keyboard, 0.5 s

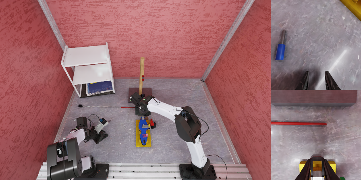R 57 838 473, 1 95 33, 100 -2 1, 24. L -198 878 331, 56 76 34, 69 -20 -69, 29. Camera 901, 1 77 63, 100 -1 0

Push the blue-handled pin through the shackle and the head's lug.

R> x11 L> a26 f7 w1 i6 q2 l4
